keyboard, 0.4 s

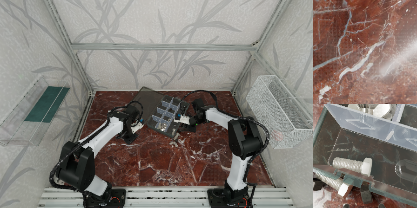R 160 832 486, -55 84 7, 15 2 99, 26. L -153 778 384, -1 99 12, 73 9 -68, 37. Camera 886, 0 77 63, 100 0 0

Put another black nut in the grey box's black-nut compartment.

R> d1 f22 s1 x1
